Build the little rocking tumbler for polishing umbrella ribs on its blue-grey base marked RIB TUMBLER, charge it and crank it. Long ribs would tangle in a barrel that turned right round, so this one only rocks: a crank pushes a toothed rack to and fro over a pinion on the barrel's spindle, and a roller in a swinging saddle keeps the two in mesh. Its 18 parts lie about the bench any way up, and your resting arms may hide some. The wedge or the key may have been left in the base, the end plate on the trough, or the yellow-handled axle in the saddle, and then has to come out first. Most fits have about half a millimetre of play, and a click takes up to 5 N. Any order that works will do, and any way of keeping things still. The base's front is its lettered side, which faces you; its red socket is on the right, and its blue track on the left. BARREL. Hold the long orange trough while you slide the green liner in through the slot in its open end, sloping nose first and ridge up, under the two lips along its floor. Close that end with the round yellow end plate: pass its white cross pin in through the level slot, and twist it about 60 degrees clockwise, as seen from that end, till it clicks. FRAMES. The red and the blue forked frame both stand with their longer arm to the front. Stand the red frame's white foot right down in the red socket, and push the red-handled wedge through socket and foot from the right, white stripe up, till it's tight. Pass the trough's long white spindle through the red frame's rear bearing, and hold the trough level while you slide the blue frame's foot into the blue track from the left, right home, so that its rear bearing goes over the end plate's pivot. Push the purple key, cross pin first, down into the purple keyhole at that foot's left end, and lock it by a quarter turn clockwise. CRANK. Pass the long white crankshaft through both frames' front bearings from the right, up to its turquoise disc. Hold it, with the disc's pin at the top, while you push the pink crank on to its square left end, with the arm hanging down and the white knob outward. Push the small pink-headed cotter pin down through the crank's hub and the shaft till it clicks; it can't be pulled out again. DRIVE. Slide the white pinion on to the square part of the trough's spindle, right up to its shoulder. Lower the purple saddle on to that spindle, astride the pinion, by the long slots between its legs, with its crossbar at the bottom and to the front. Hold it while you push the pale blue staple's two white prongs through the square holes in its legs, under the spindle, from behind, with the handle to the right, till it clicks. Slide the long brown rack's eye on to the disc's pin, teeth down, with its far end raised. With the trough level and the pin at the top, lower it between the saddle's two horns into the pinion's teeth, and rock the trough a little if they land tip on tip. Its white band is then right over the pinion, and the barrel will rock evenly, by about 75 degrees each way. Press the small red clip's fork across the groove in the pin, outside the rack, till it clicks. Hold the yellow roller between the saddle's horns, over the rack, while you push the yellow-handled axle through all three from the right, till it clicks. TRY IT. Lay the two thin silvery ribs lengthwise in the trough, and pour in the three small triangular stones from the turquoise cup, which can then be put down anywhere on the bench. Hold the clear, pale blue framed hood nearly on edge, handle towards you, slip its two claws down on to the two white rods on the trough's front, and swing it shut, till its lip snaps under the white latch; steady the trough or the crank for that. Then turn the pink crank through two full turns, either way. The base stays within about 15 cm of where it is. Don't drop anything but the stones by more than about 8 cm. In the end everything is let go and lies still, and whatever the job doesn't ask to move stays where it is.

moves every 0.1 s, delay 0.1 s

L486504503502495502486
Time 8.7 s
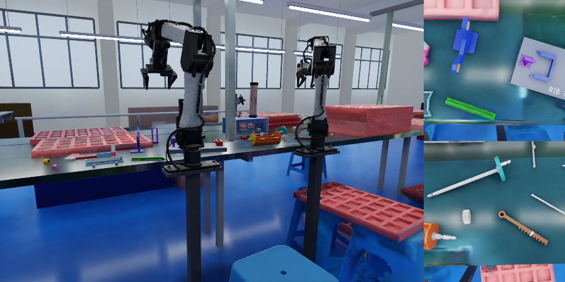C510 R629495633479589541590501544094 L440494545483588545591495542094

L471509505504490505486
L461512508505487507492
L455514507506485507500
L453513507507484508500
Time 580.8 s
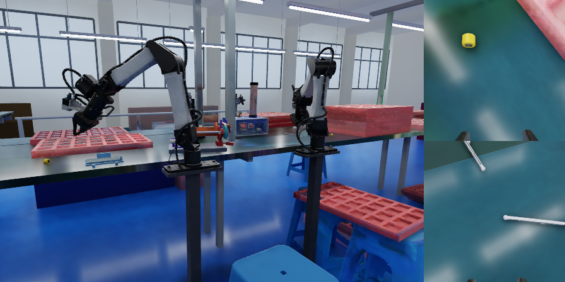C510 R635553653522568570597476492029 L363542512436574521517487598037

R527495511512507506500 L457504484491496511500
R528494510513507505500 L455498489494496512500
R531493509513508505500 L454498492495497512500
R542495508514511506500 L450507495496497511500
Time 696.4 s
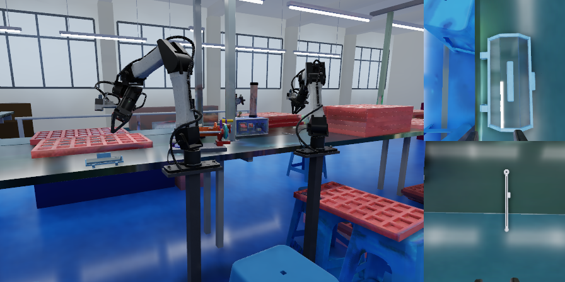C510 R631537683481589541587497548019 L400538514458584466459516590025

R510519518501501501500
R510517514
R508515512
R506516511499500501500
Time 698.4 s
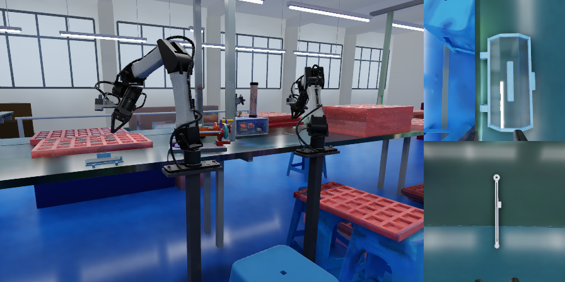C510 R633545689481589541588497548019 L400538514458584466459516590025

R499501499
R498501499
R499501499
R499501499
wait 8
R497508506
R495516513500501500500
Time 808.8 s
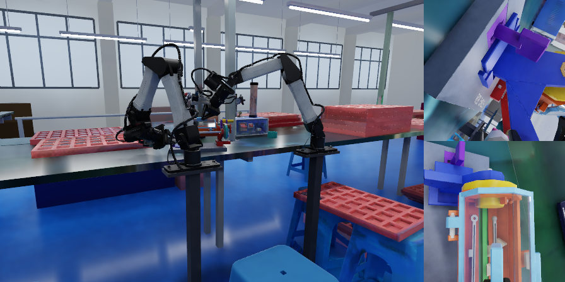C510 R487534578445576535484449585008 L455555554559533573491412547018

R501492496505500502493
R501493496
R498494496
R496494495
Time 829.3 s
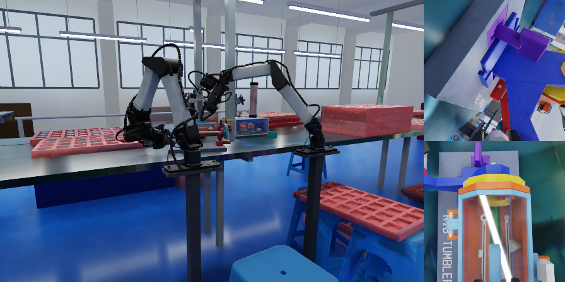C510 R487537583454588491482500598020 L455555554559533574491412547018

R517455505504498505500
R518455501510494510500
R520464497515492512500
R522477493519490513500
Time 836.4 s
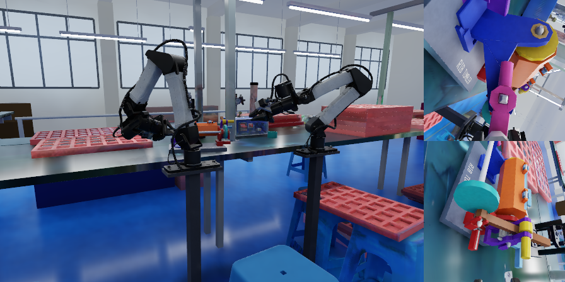C510 R542530564411540523476417551020 L456546546558531575489412545018

L496528513
L496524517499501501500
L497518521
L497513523
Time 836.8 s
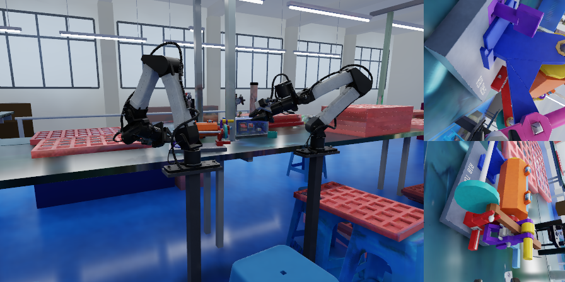C510 R542530564411540523476417551020 L455553549558533574492412546018

L497507526
L497502527500499497500
L496497526500499497500
L496491526500499497500
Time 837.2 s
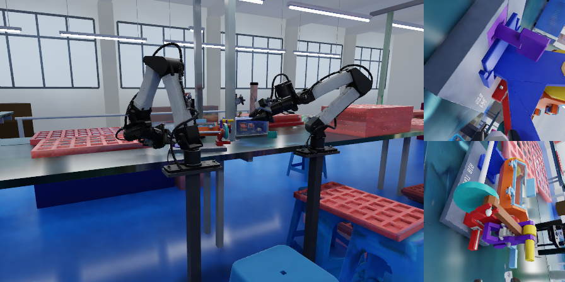C510 R542530564411540523476417551020 L455555555559535573492413548018

L495485524
L496480522501500498500
L497474517
L498469514
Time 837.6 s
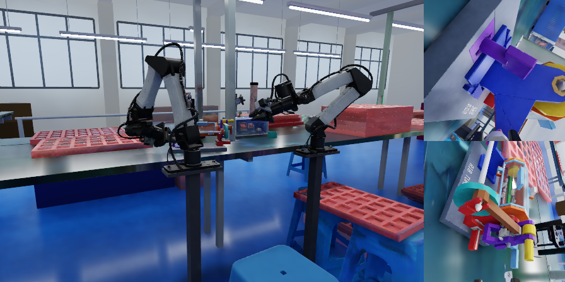C510 R542530564411540523476417551020 L454553560560535572489414550018

L500465507503501500500
L502463502503501500500
L505464494
L508466488
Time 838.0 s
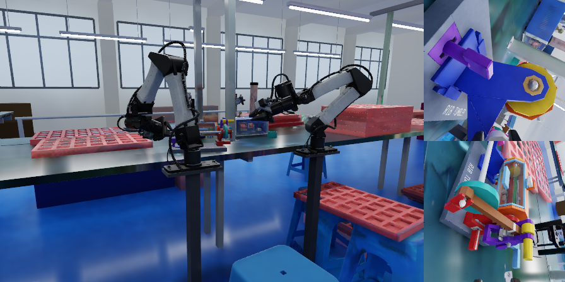C510 R542530564411540523476417551020 L453545563558534574493412547018

L509472481
L509478477499501498500
L508485474
L508489473
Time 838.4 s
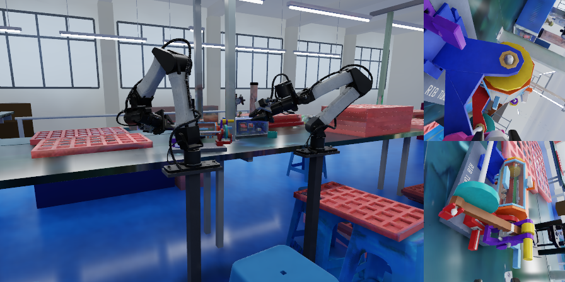C510 R542530564411540523476417551020 L454538558559532574491411545018

L508496472498502501500
L508500472498503502500
L508507472498503503500
L508512473498502502500
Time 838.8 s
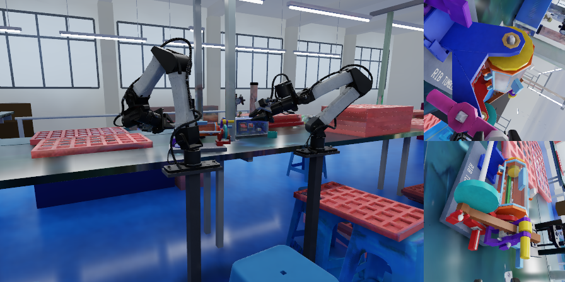C510 R542530564411540523476417551020 L455538552559531575491411544018

L506519477498502502500
L505524480498502503500
L503528486497502502500
L501531490497501500500
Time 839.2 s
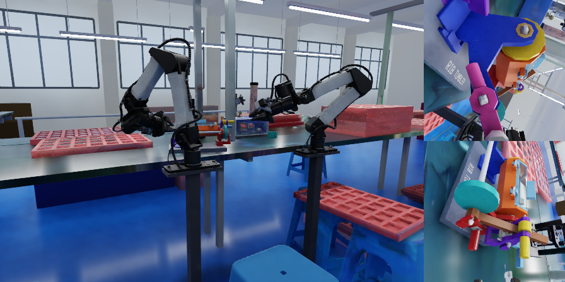C510 R542530564411540523476417551020 L456541547558530576491410543018

L500533497497502501500
L498534503498502502500
L496530511500501503500
L495526515
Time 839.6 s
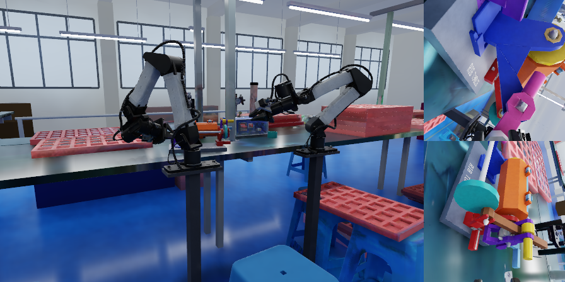C510 R542530564411540523476417551020 L456550546558532575490412546018

L496520520
L496516523500499499500
L497510518
L498506517500499497500
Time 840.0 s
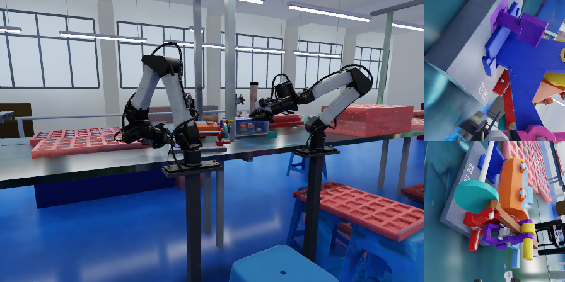C510 R542530564411540523476417551020 L455555552558534574493412546018

L498503516500499497500
L498502517
L498501514
L498499513
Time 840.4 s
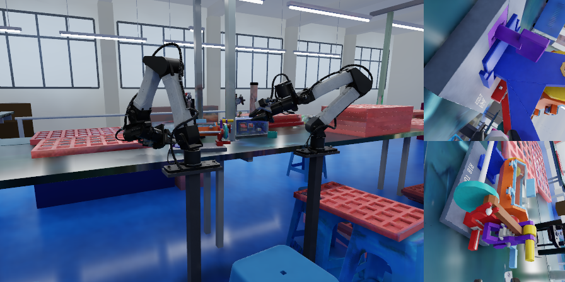C510 R542530564411540523476417551020 L455555555558534574491412547018

L498497513
L498496514
L498495513
L498494512502501500500
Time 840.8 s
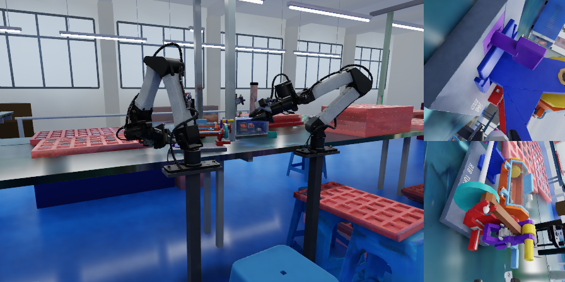C510 R542530564411540523476417551020 L455555557558533574489413548018

L498493512502502501500
L498493511502502502500
L498494509
L498495506
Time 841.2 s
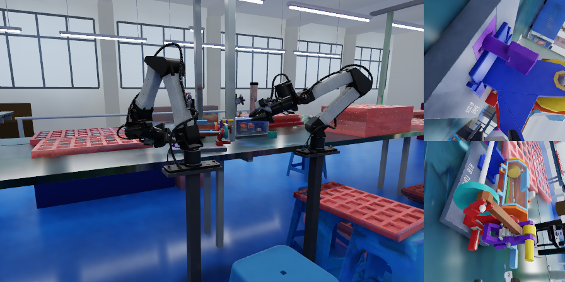C510 R542530564411540523476417551020 L455554558559533574490413548018

L498496506
L498496506
L498496506
L498496505
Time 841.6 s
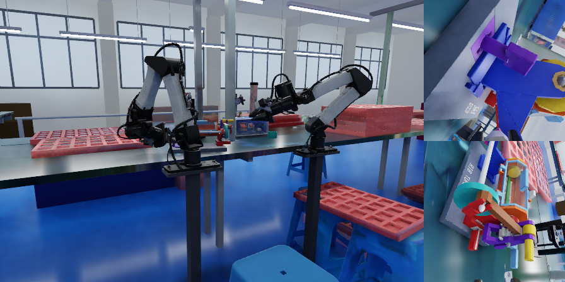C510 R542530564411540523476417551020 L455554559559533573491412547018

L498497503
L499498502
hold
hold
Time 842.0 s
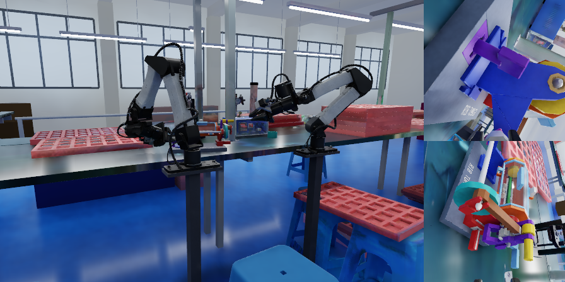C510 R542530564411540523476417551020 L454554560559534573491412547018

hold
hold
hold
hold
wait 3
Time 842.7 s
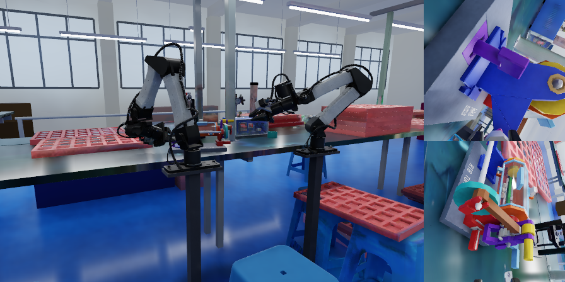C510 R542530564411540523476417551020 L454554560559534573491412547018

hold
hold
hold
hold
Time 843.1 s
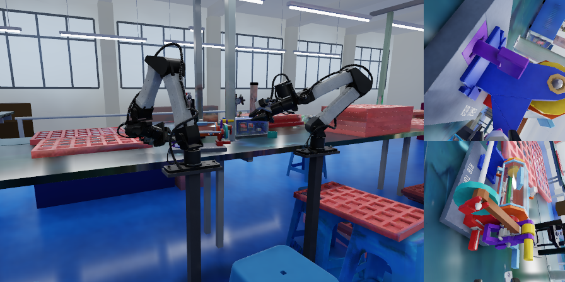C510 R542530564411540523476417551020 L454554560559533573491412547018

hold
L500500500500500500528
L500500499500500500528
L500500499500500500517
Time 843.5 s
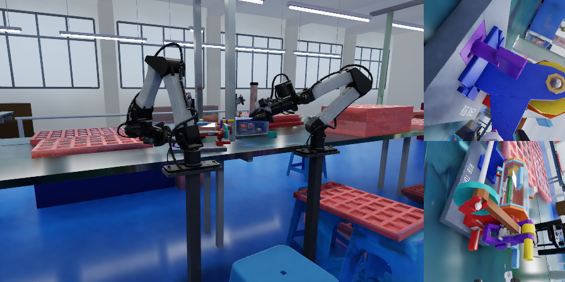C510 R542530564411540523476417551020 L454553560559532574491412546044

hold
hold
hold
L500502499
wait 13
L498498491499501500500
L495495484498502499500
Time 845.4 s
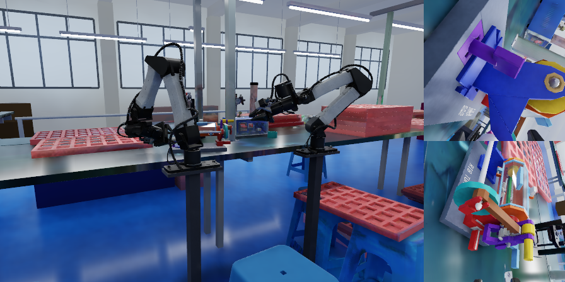C510 R542530564411540523476417551020 L454553560559532574492411545044

L492492480498501498500
L489492478497501497500
L494490478496501496500
L496487479496502495500
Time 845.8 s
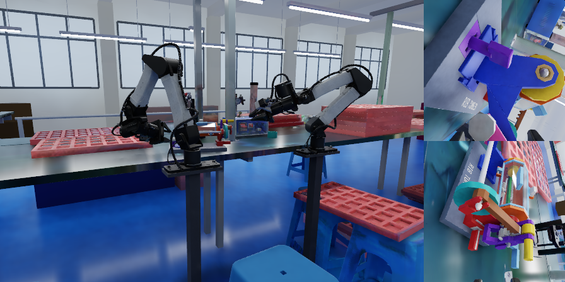C510 R542530564411540523476417551020 L449550555558533574495411544044

L498482479496502494500
L497480479496501493500
L497474481496501493500
L498467482496501493500
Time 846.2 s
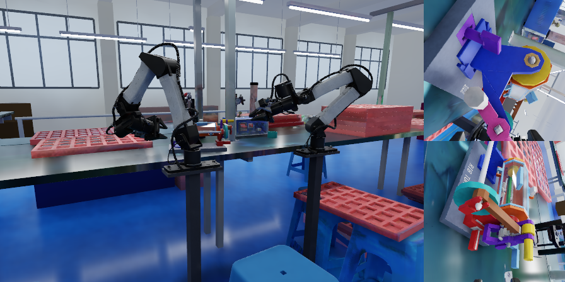C510 R542530564411540523476417551020 L446544550558533574495410544044

L496462485497501494500
L495459486497500495500
L499469489497500495500
L504479491497500495500
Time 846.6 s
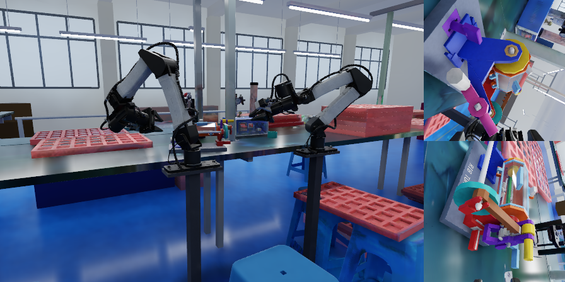C510 R542530564411540523476417551020 L441535548558533574495410544044

L508487493497500495500
L507490494497500496500
L505491495498500497500
L505491495498500497500
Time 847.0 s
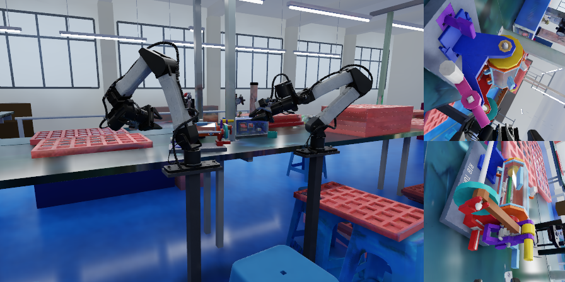C510 R542530564411540523476417551020 L442533547559533574494411545044

L504493496498500497500
L503495497
L502497498
L501498499
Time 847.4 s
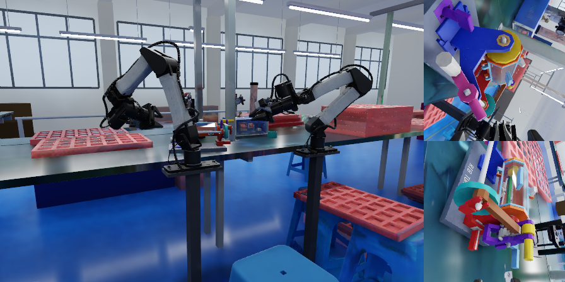C510 R542530564411540523476417551020 L443532546559533573492411546044

L501498499
L501498500
L501498500
hold
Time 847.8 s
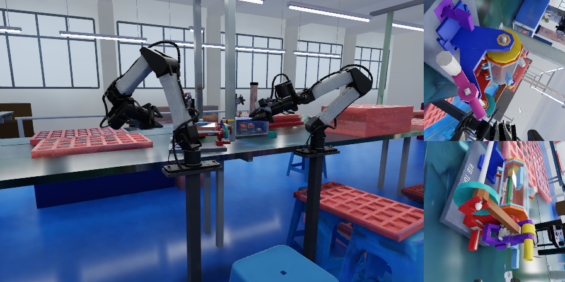C510 R542530564411540523476417551020 L443532546559533573492411546044

hold
hold
hold
hold
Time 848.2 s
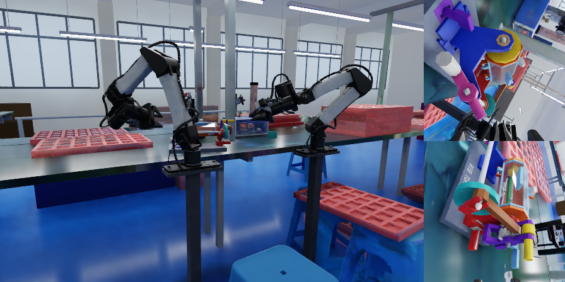C510 R542530564411540523476417551020 L443532546559533573493411546044

hold
hold
hold
hold
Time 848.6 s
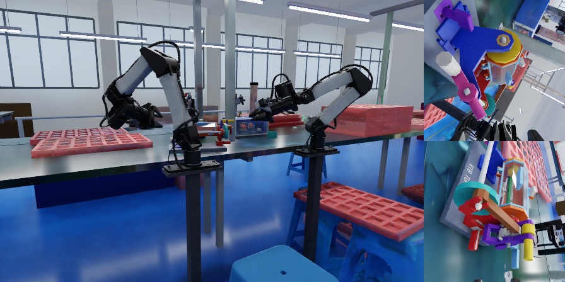C510 R542530564411540523476417551020 L443532546559533573493411546044

hold
L501499499
hold
L501499499
L502499499
L502499499
L502499499
L502499499
L502499499
L502499499
L502499499
L502499499
L502499499
done
